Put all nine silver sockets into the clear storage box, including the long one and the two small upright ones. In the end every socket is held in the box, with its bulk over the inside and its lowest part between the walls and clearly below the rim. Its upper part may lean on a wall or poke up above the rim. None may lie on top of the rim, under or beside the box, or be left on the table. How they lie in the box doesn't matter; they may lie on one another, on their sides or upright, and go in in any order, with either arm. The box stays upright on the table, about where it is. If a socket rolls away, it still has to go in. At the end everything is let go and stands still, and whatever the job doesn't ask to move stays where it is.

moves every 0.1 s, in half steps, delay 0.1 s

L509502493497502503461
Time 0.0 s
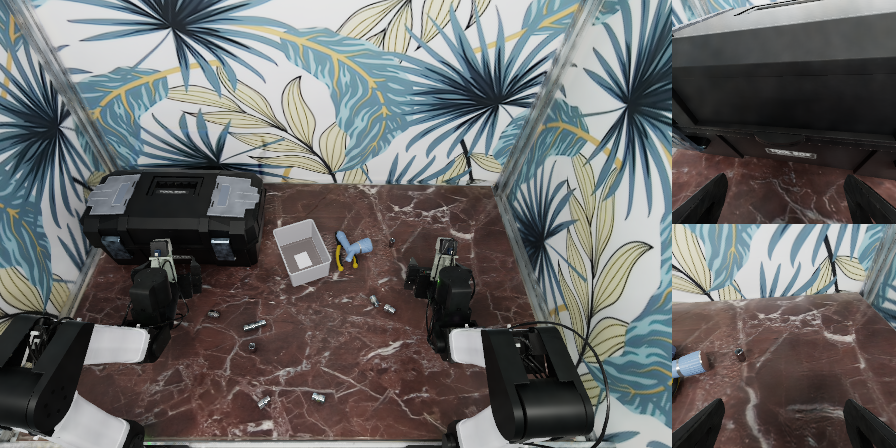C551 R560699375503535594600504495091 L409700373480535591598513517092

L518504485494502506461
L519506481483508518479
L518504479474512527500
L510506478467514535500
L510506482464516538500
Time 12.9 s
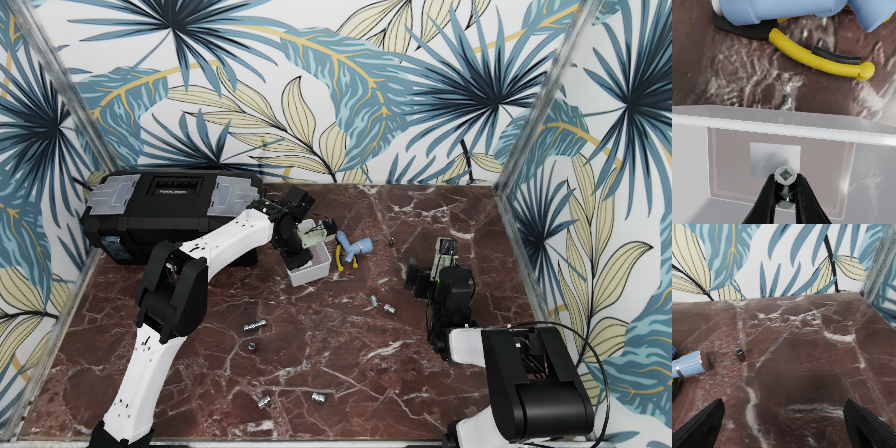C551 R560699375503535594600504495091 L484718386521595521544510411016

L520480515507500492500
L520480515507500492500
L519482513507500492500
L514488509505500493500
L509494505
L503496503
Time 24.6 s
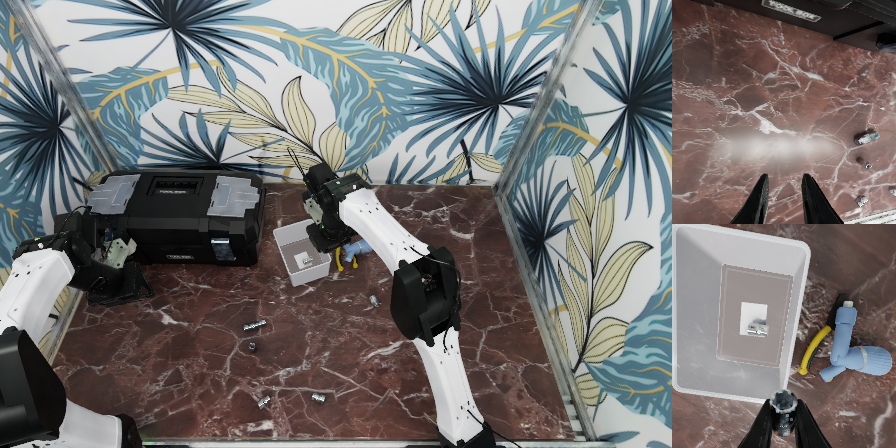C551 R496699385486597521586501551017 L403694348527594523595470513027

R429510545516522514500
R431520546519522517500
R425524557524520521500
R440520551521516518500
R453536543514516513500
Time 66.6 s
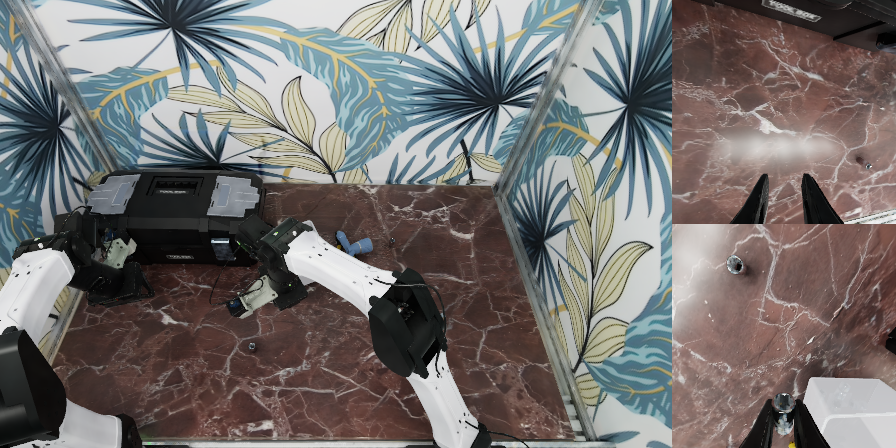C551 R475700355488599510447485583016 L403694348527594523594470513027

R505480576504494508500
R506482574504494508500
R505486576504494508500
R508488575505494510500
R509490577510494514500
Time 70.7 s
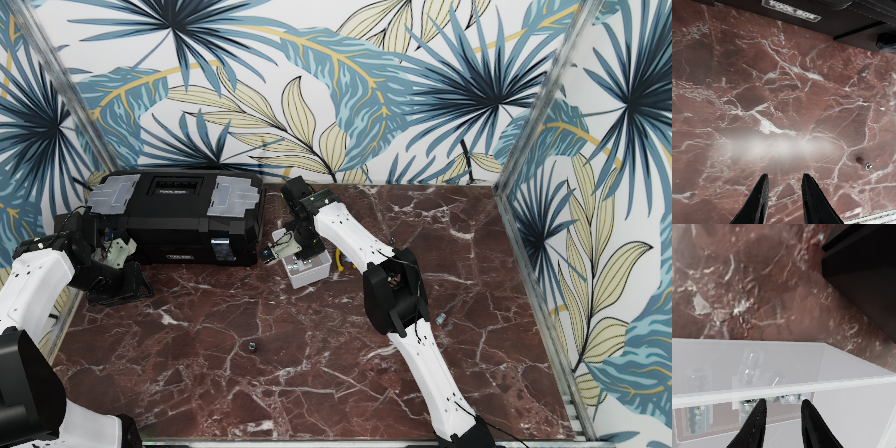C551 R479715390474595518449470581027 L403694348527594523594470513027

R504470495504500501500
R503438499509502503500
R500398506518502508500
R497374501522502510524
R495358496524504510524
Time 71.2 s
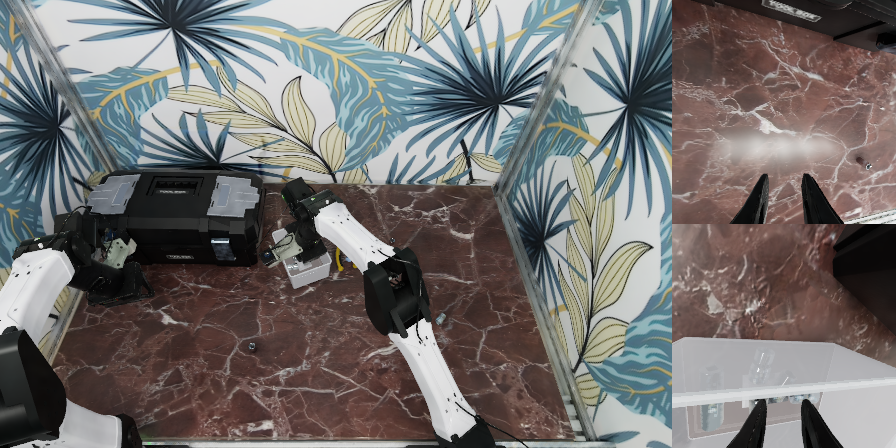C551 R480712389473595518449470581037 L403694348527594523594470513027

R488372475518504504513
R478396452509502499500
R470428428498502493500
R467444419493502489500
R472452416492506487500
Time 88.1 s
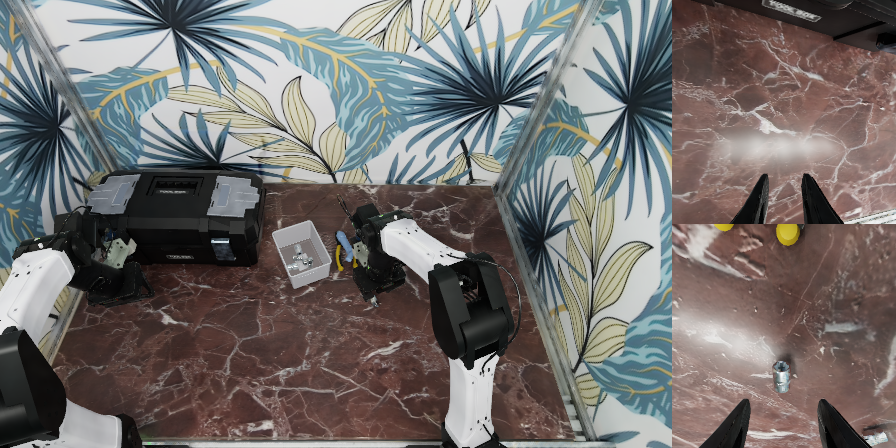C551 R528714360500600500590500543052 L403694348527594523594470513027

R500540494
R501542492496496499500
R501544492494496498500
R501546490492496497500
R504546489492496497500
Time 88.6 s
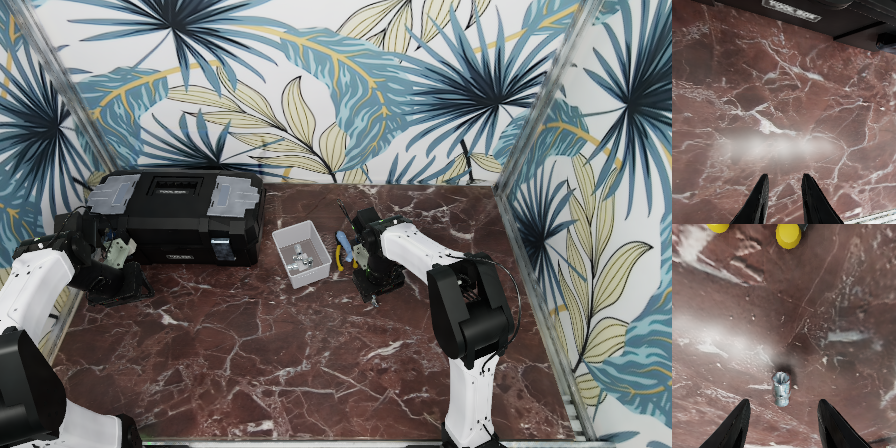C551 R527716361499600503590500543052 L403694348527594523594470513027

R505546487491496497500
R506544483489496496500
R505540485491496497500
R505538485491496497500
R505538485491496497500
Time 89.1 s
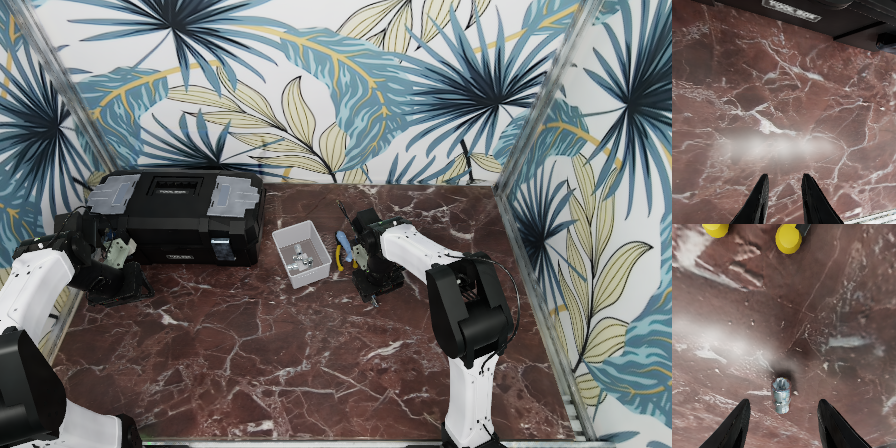C551 R527718361499600503590500543052 L403694348527594523594470513027

R506536483489496496500
R505532485491496497500
R504520489494498498500
R501506496
hold
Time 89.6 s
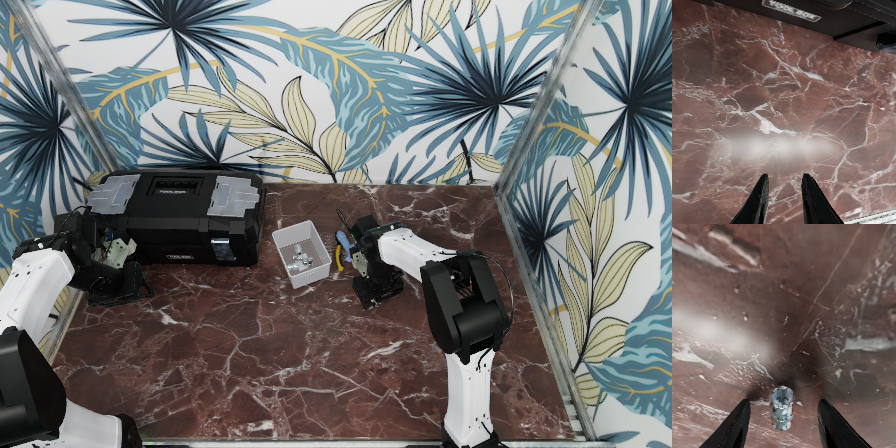C551 R528722359501600498590500544052 L403694348527594523594470513027

hold
hold
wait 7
R499498502500500500460
R497498501500500500460
R499498502500500500476
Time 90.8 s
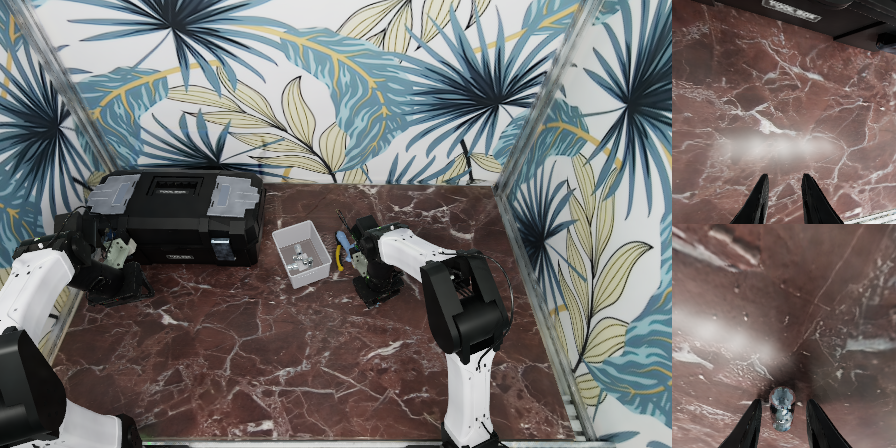C551 R528722359500600499590500544017 L403694348527594523594470513027

R499498502500500500493
R499498502500500500494
R499500502500500500494
R500484500500500500504
R501468498502502501500
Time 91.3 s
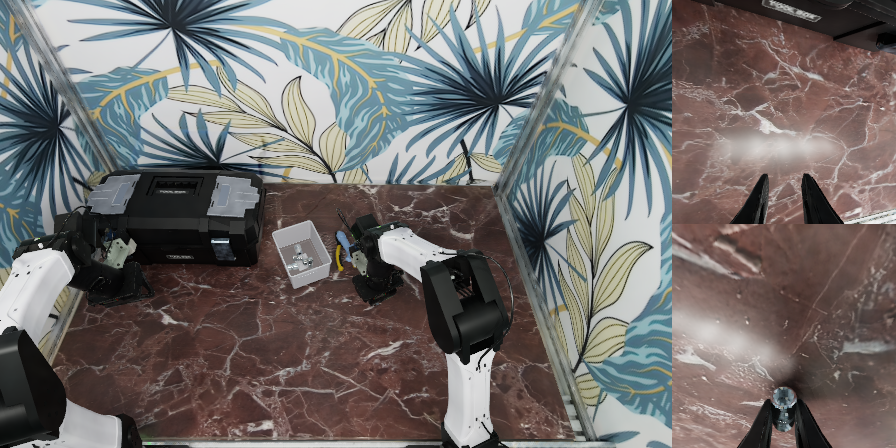C551 R527722360500600499590500544017 L403694348527594523594470513027

R495444502503502503500
R490422503507504505500
R476410515511504506500
R463406521513506506500
R450418529513506506500
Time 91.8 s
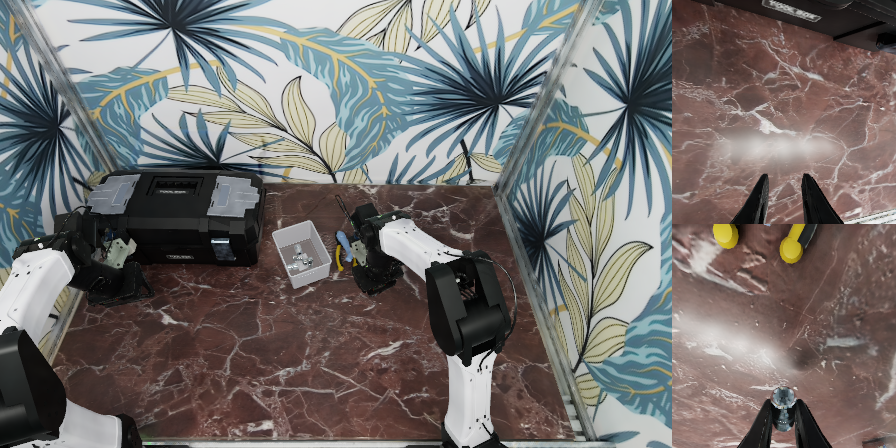C551 R524710366497600505590501543017 L403694348527594523594470513027

R440434526509506505500
R436452525505506504500
R439472523501508503500
R438482525501508503500
R438482527501508503500
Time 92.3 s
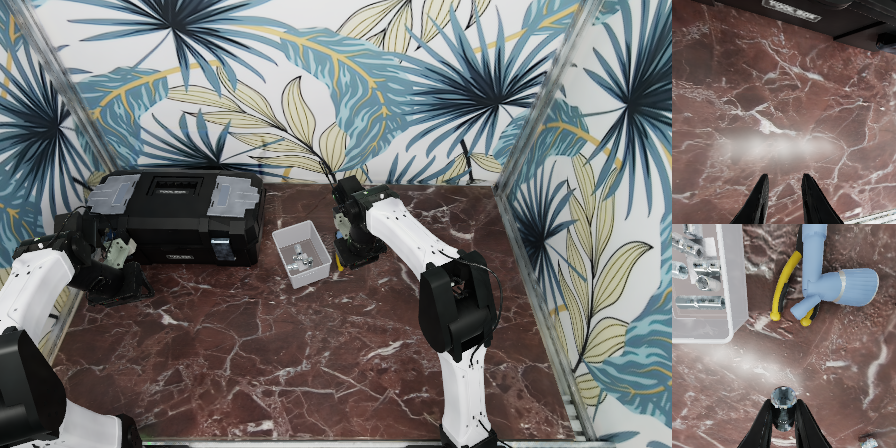C551 R511699374493599513591502541017 L403694348527594523594470513027

R434482532503508503500
R433486534506508502500
R436494533506508502500
R436500533504508501500
R435504535509508503500
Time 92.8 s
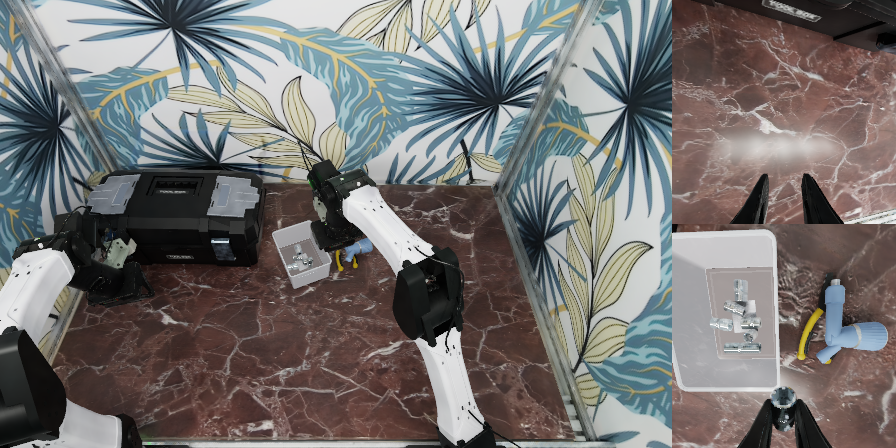C551 R497696384487597519592504539017 L403694348527594523594470513027

R434508537514508507500
R437510535520508509500
R428506549529508514500
R427516559533508516500
R428532562530508517500
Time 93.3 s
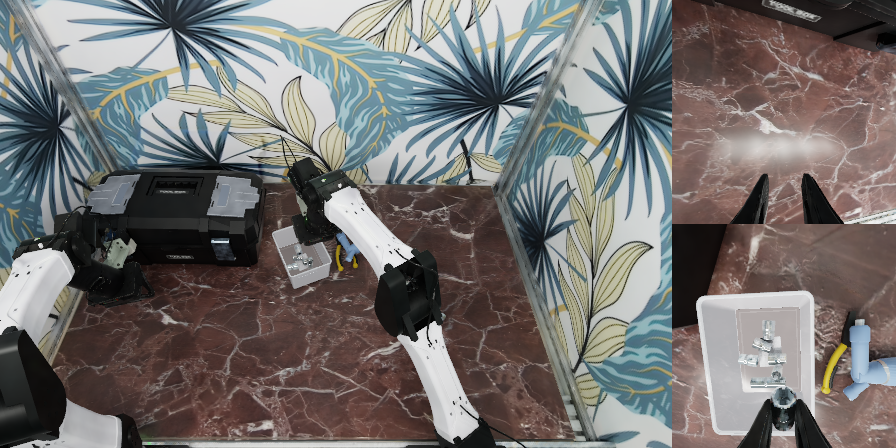C551 R487697390482594529593507537017 L403694348527594523594470513027

R446558547518508508500
R464570532508508503500
R478568520503508499500
R485542514504506499500
R486528510504504499500
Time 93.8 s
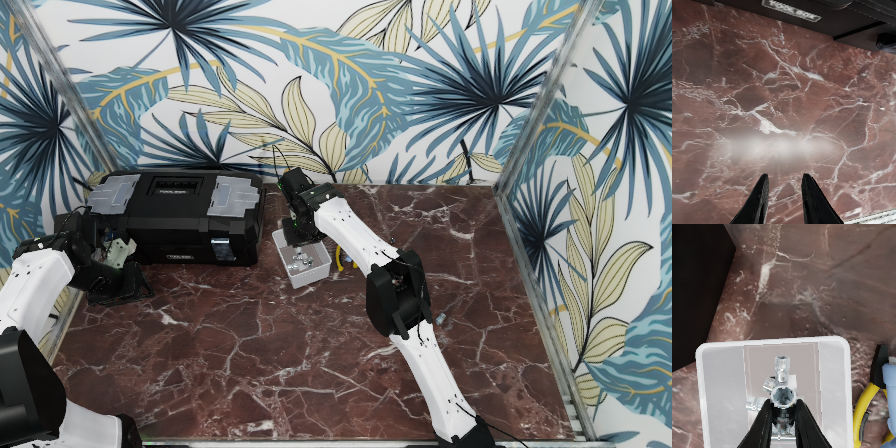C551 R481708395480593532593508535017 L403694348527594523594470513027

R489526509505504498500
R489532507503504497500
R490536505501504496500
R490534503
R490528505501504496500
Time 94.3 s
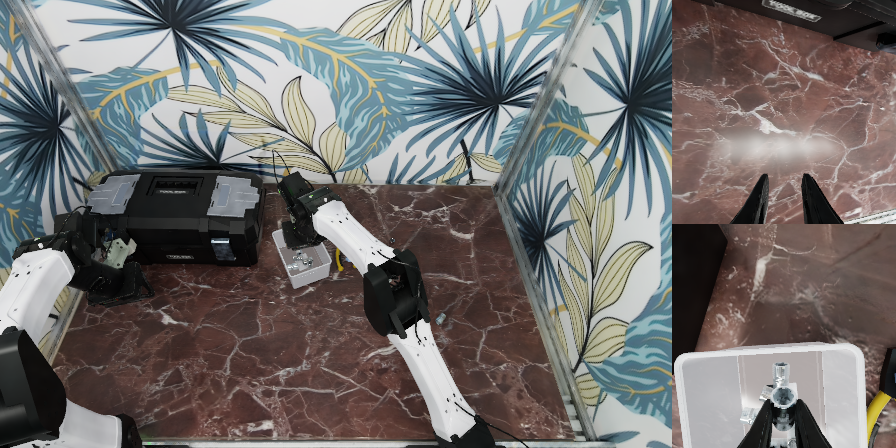C551 R481712395481593531594508534017 L403694348527594523594470513027

R490524505
R490526505
R490518503
R490512503
R493512502
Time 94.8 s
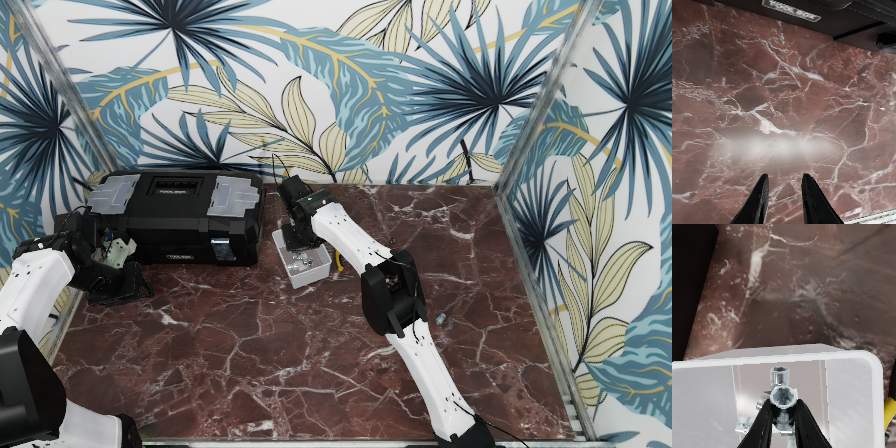C551 R481714396481593531594508534017 L403694348527594523594470513027

R493514502
R493514502
R493512502
R494510500
R494508500
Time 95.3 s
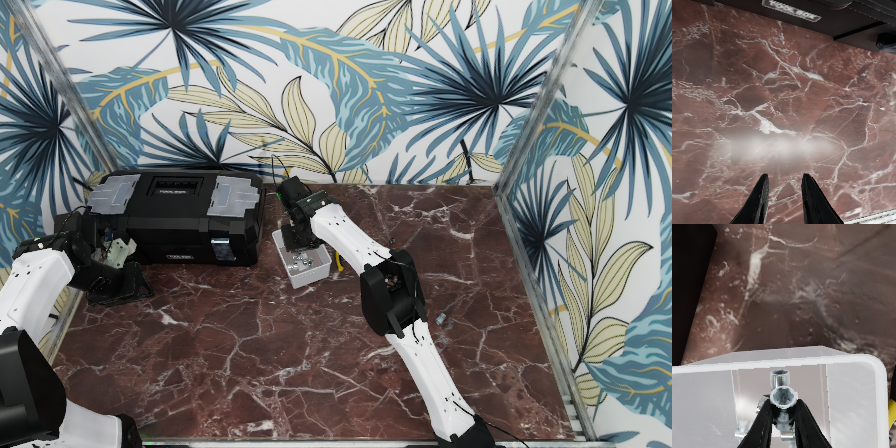C551 R480715396482593532594507533017 L403694348527594523594470513027

R497506501
hold
hold
hold
hold
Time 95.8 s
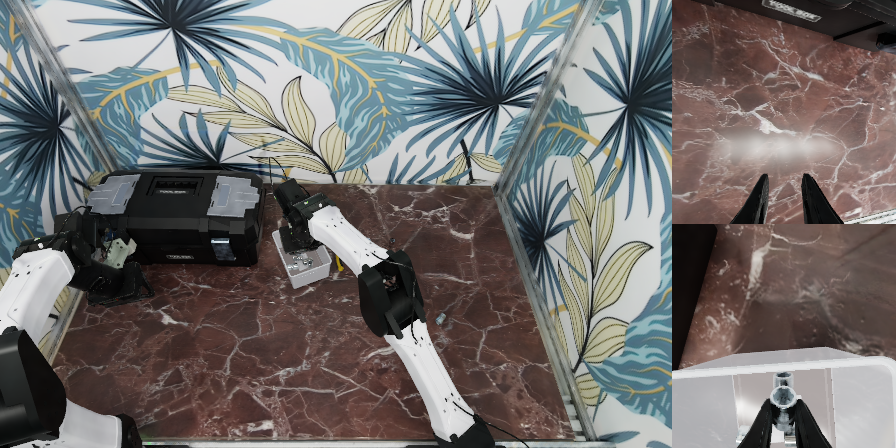C551 R480716396483593532594506533017 L403694348527594523594470513027

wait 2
R502496501
R502496501
R502496501498500499514
R502496501498500499511
R500496500498500499507
R504500495
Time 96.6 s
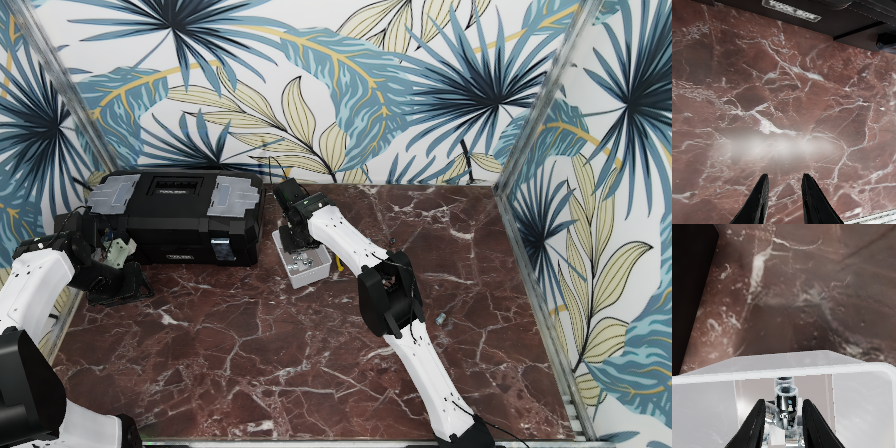C551 R479715396482593533594506533028 L403694348527594523594470513027

R504502495
R503502497
R502484501501502503500
R500466500504502506500
R499436502509508511500
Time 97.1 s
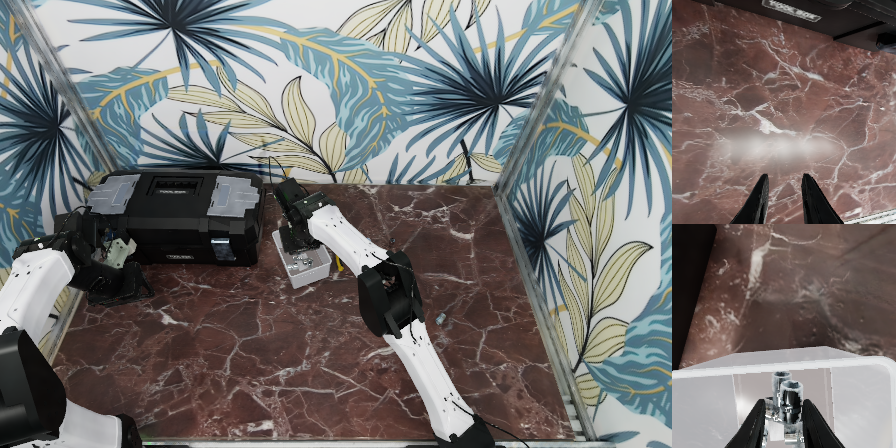C551 R480716395483593532595506532028 L403694348527594523594470513027

R497408501511512517500
R504378499514516520524
R508356501516520522524
R530366487505520517514
R550392473493522508500
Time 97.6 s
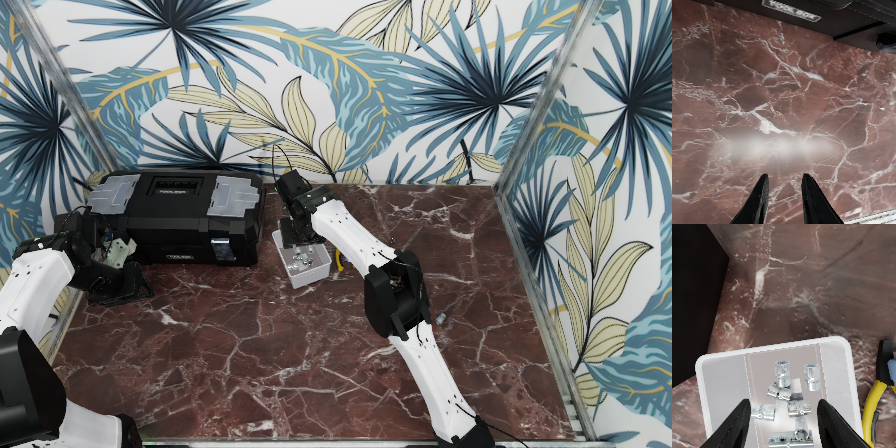C551 R481702395480591537596511525051 L403694348527594523594470513027

R571428459481522500500
R583450450472522495500
R587458443472522497500
R584458440475520498500
R583462438482520502500
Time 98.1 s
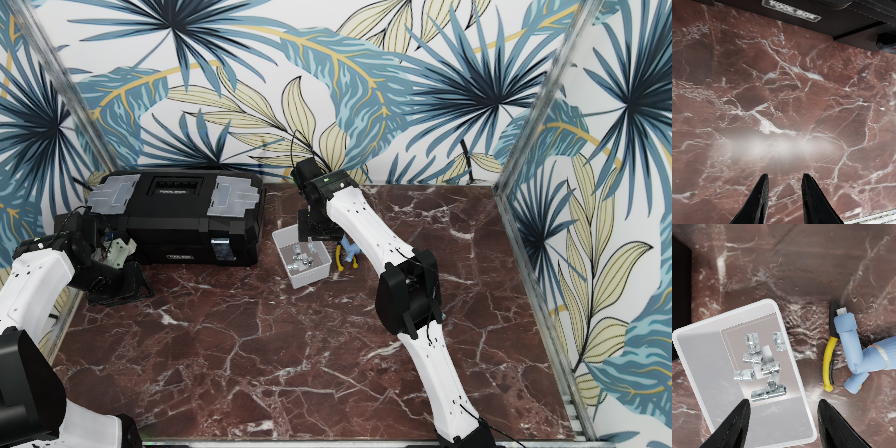C551 R495699389489597524599509509052 L403694348527594523594470513027

R580468439488520504500
R578474447492520506500
R569478458499520508500
R567484464501520509500
R566488463501520509500
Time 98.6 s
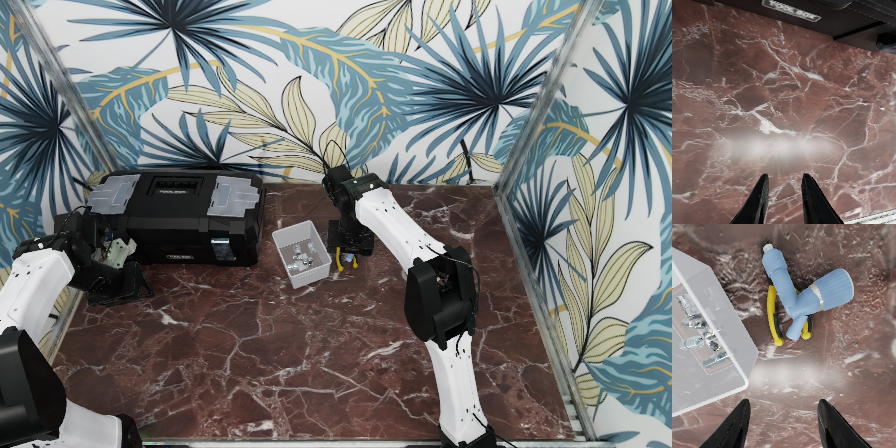C551 R515700376494599512600507493052 L403694348527594523594470513027

R565486465502520507500
R567488466502520507500
R567490464502518507500
R569494460500518506500
R569494460501518504500
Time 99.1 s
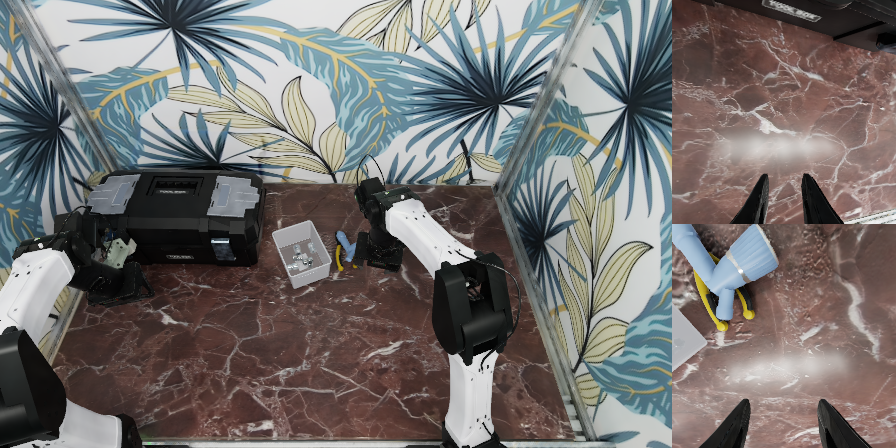C551 R529702369496600509598506480052 L403694348527594523594470513027

R569496460501518504500
R569496458501518504500
R570498457499520504500
R570498457499518502500
R568500456499518502500
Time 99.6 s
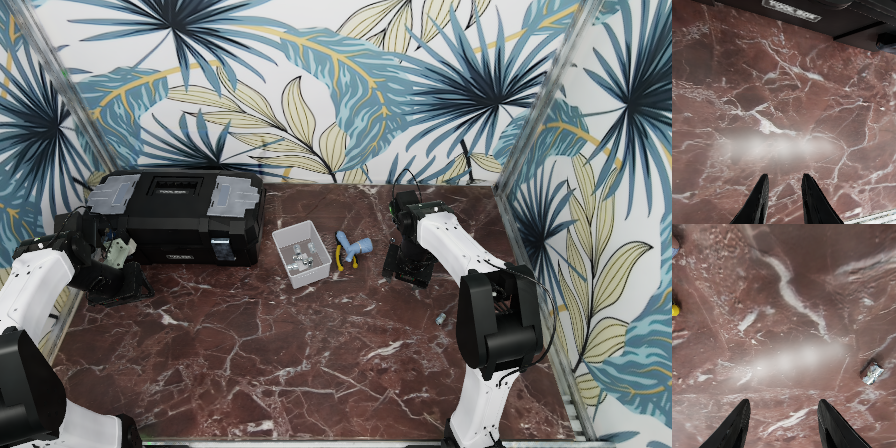C551 R545705361498600504594504466052 L403694348527594523594470513027

R569502454499516502500
R569504454500516500500
R568508456500516500500
R566514455498514499500
R542508470500506500500
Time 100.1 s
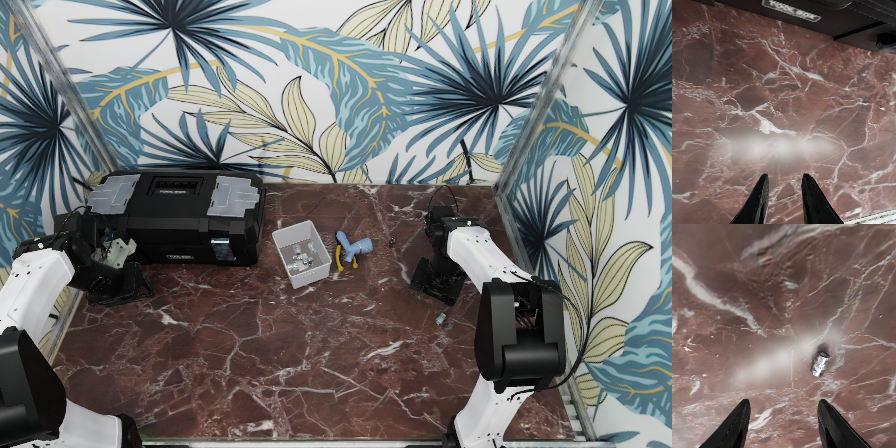C551 R560709353499600500588501452052 L403694348527594523594470513027

R529518476500504500500
R521526482503504499500
R520534479501506498500
R516522484
R511520493
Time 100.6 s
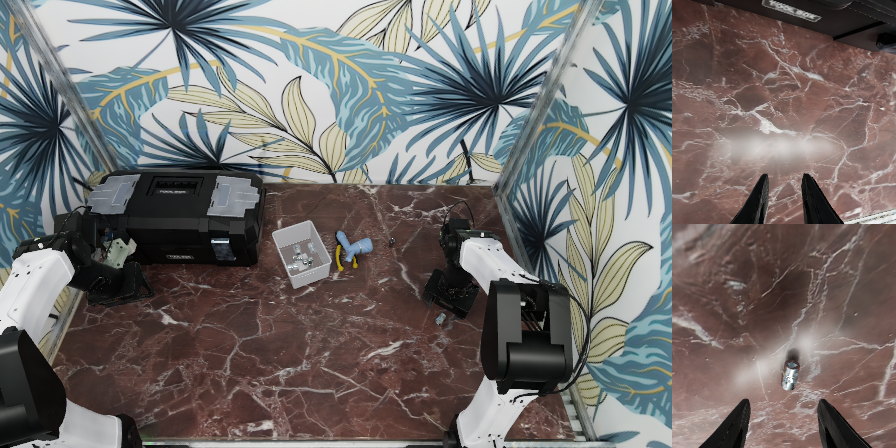C551 R565715349499600498585500447052 L403694348527594523594470513027

R505522498
R503528492
R504530489
R504528489
R504526489
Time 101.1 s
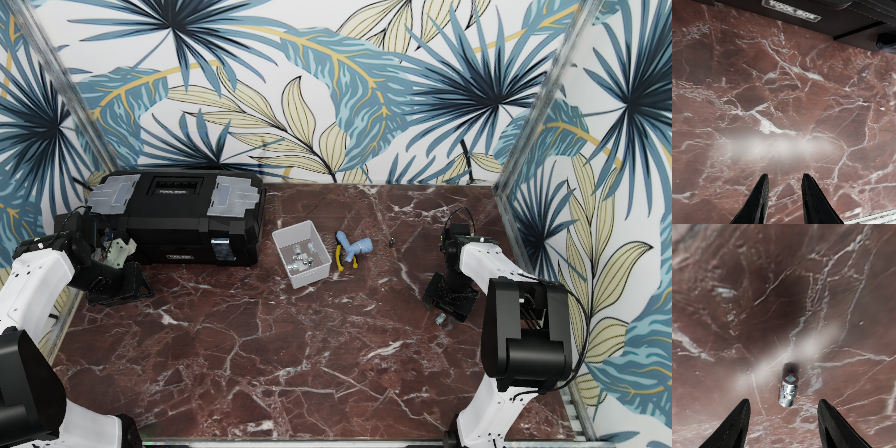C551 R566718350499600500585501447052 L403694348527594523594470513027

R503524491
R504524489
R504518489
R503514486
R503508486
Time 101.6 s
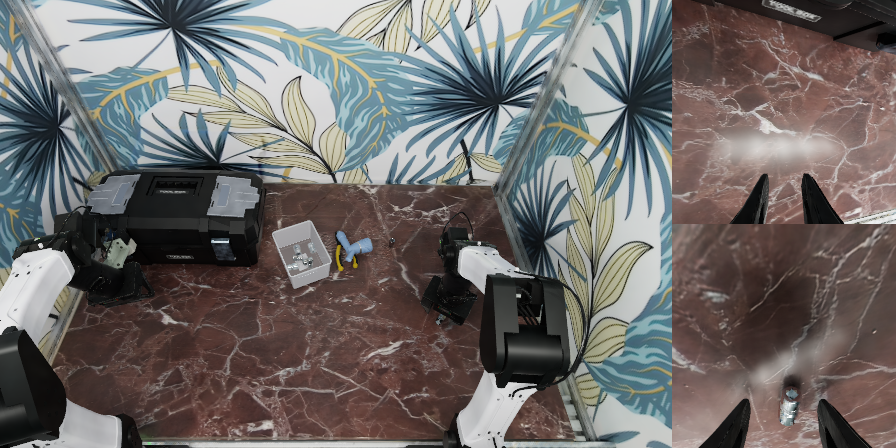C551 R566721350499600500585501447052 L403694348527594523594470513027

R503508486
R503506486
R503506484
R503504486
R503500492
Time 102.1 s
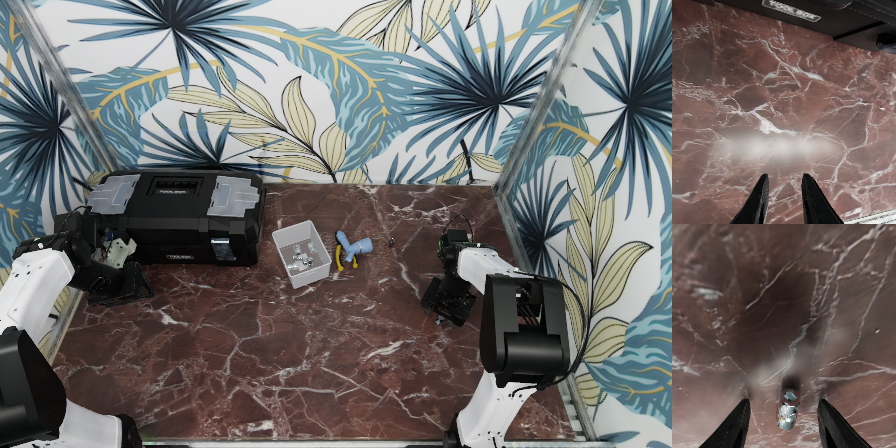C551 R566722348499600499585500447052 L403694348527594523594470513027

R503496499
R502496501
R502496501
R500496500
R500496500
R499496502
R499496502
R499496502
R499496502
hold
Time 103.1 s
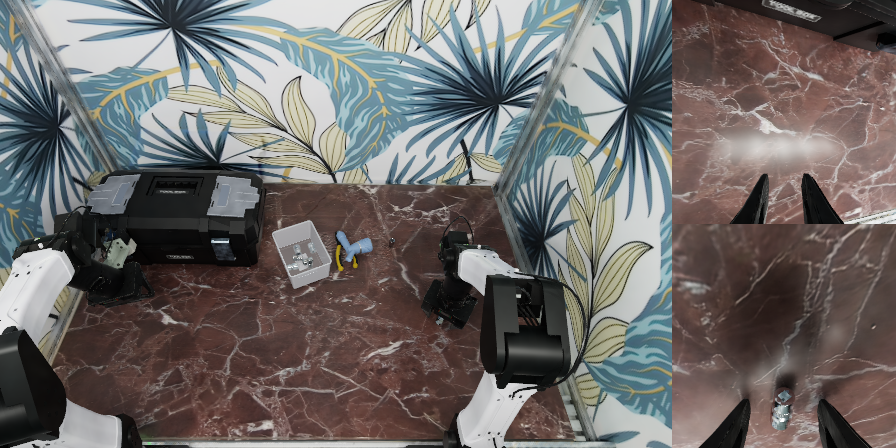C551 R566722348500600499585500447052 L403694348527594523594470513027

hold
hold
hold
R500500500500500500460
R500500500500500500460
R500500500500500500477
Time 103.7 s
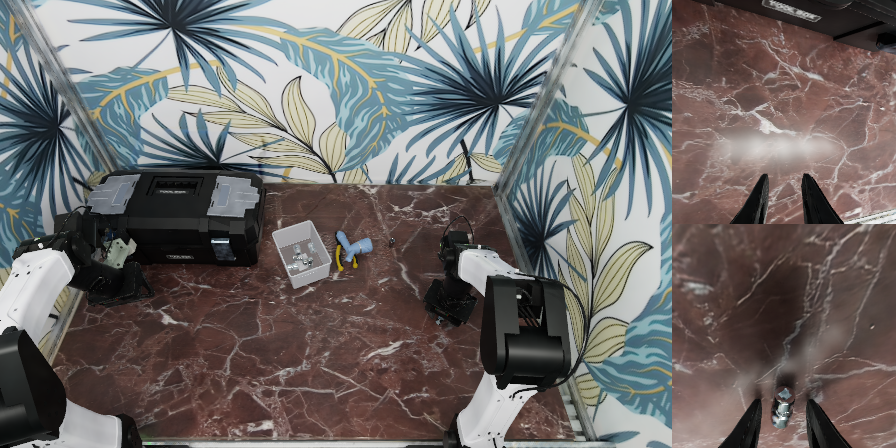C551 R566722348500600499585500447016 L403694348527594523594470513027

R500500500500500500495
R500500500500500500495
R500500500500500500495
R500484500500500500505
R500466500502502501500
R491440507506506502500
R485420514508510503500
R465422528509516503500
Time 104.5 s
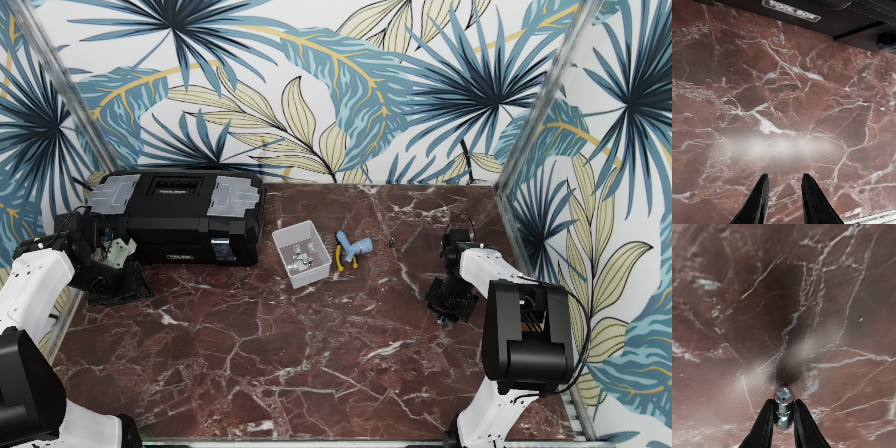C551 R566716349500600502584501446016 L403694348527594523594470513027

R445434532507518505500
R426456531502518505500
R421470534502522505500
R422480536502524505500
R423490539500526506500
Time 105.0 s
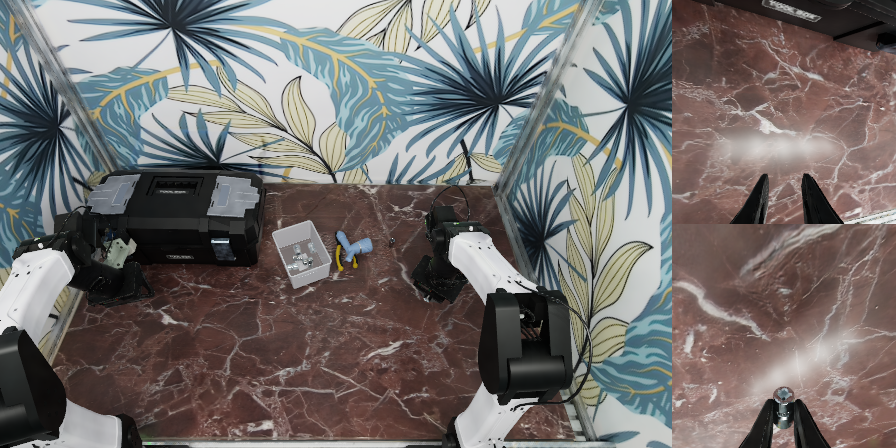C551 R552705357499600510580507440016 L403694348527594523594470513027

R422492541501526504500
R424492543502526505500
R422490543502526505500
R424490543503526503500
R425492546503524503500
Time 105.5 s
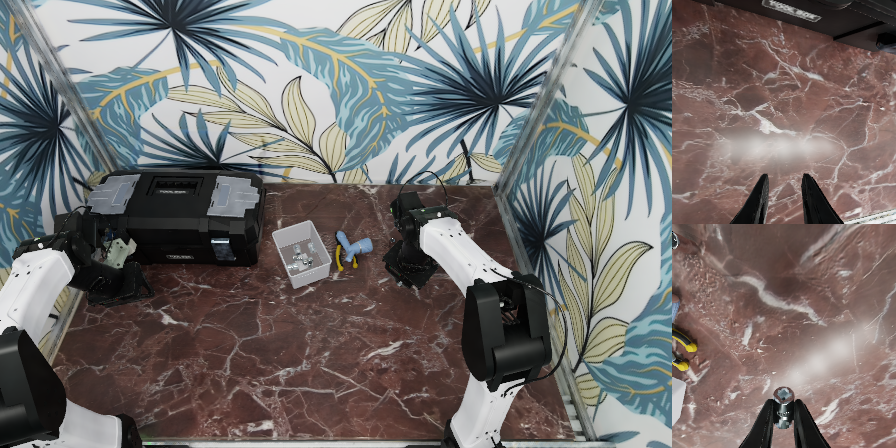C551 R537701365496599514573512432016 L403694348527594523594470513027

R425492544503524503500
R425494544503524503500
R426494542503524503500
R426494542503524503500
R426496542501524503500
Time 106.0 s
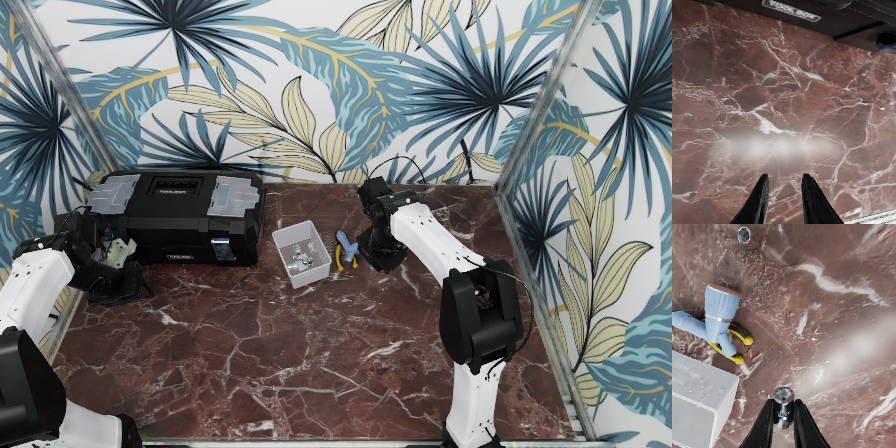C551 R523698373494598519566518427016 L403694348527594523594470513027

R426496542501524503500
R424498542502524501500
R426500538502524501500
R426504536502524501500
R428508536501522503500
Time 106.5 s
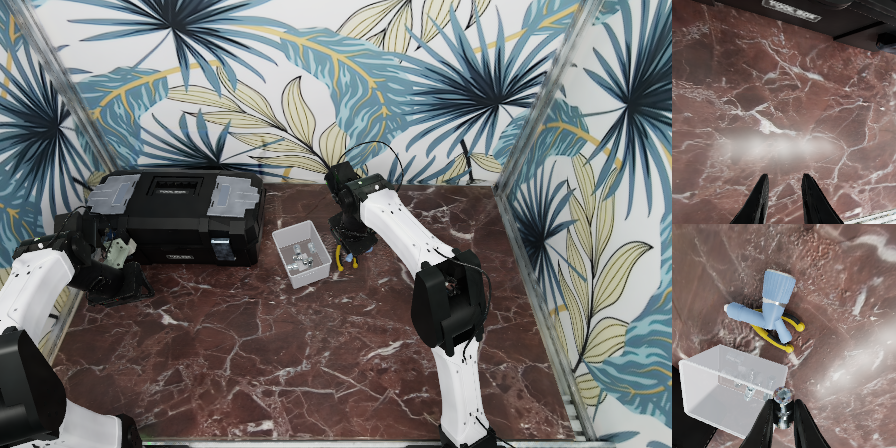C551 R506694384493596526556525421016 L403694348527594523594470513027

R428512536501522503500
R428514536507522505500
R426518536512522508500
R427524534515520512500
R421526545522520516500
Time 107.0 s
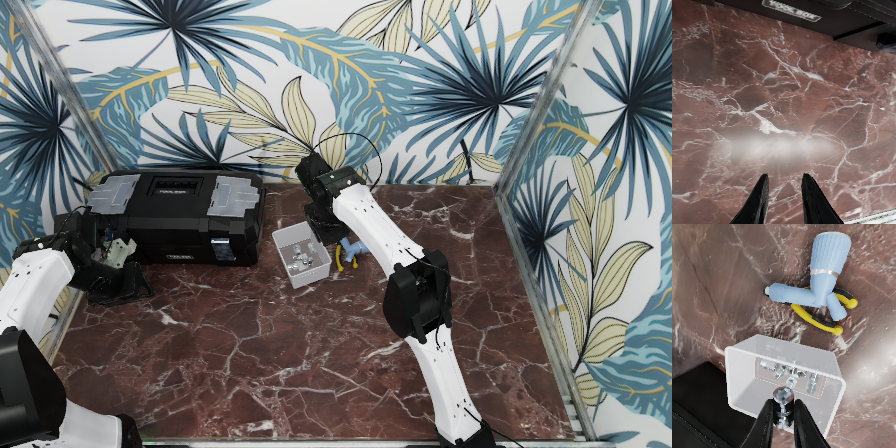C551 R492694390490594533547534418016 L403694348527594523594470513027

R425544552522520516500
R427560551520520515500
R446580540509520510500
R466588526501520504500
R479586518496518501500
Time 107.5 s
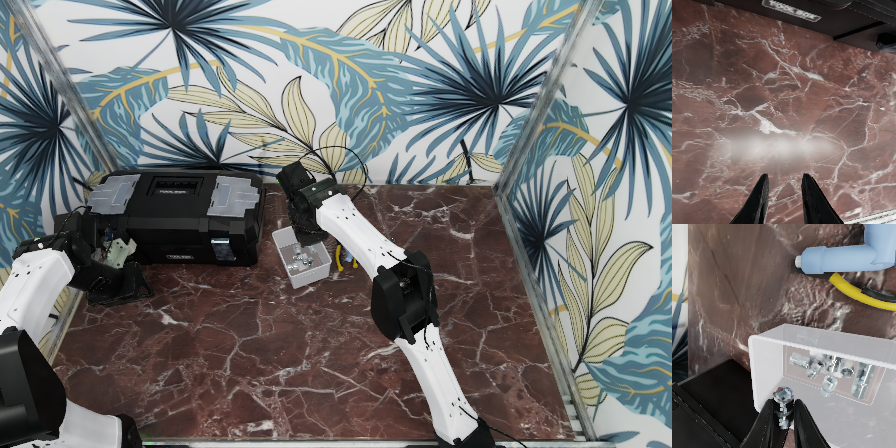C551 R484703395488591540536541417016 L403694348527594523594470513027

R485560514498512499500
R488548511500510500500
R485538512500508500500
R486540510500508500500
R487546506498508499500
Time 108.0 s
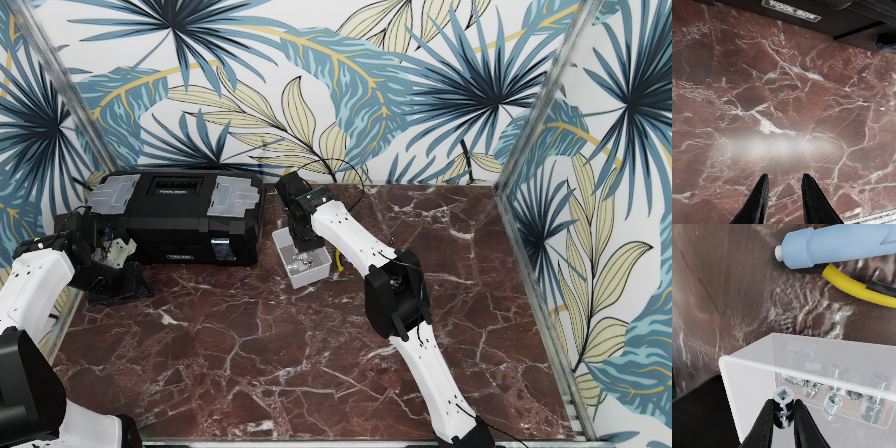C551 R483708396489592539533540414016 L403694348527594523594470513027

R490548505497506497500
R490544505497506497500
R490546505497506497500
R490544503497506497500
R491534501499506497500
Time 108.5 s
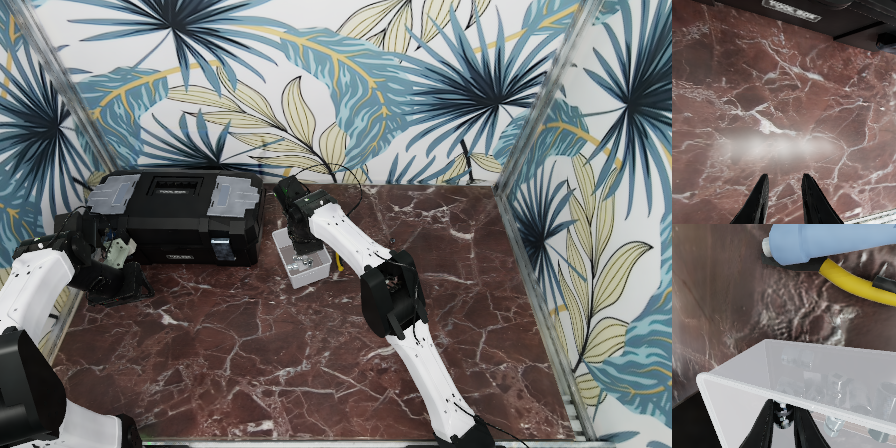C551 R483713396491593537531538413016 L403694348527594523594470513027

R491528501
R491524501
R491524501
R491524501
R491522501
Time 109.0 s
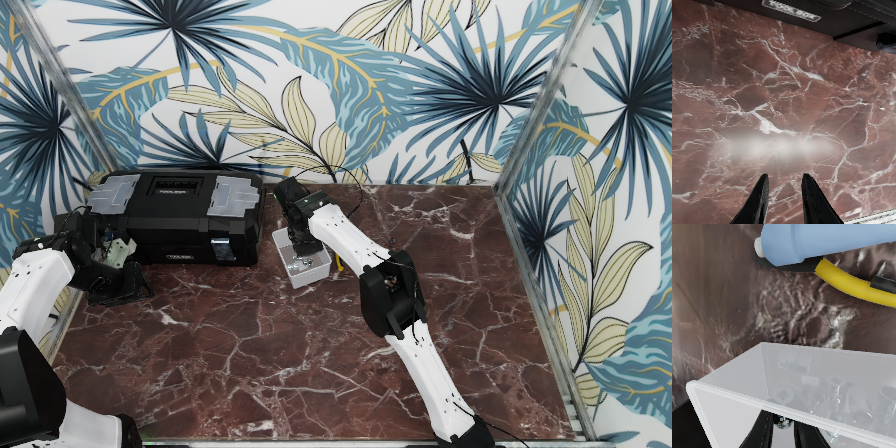C551 R483713397492592537530538413016 L403694348527594523594470513027

R491524501
R493520502
R495510502
R498494506
R499494504
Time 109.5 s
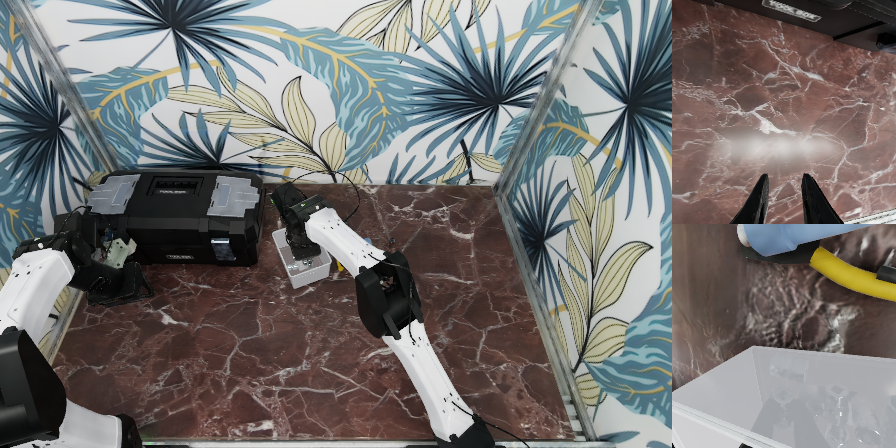C551 R482717397493593537530537412016 L403694348527594523594470513027

R499494502
hold
hold
hold
R500500500500500500514
R500500500500500500511
